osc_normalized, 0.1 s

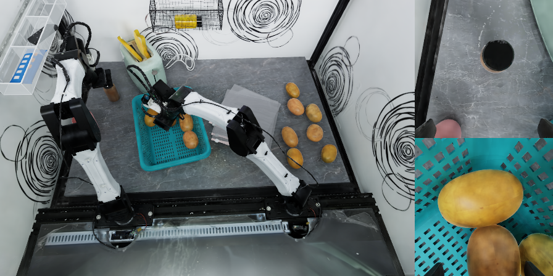R 382 171 59, 29 36 -88, 87 -48 9, 75. L 479 423 168, 41 9 -91, 20 -98 0, 91. Camera -198 27 901, 49 -3 -87, -5 -100 1

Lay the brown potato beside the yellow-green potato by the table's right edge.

[0.007, 0.003, -0.024, -0.008, 0.001, -0.001, -0.67, 0.000, 0.000, 0.000, 0.000, 0.000, 0.000, -1.00]
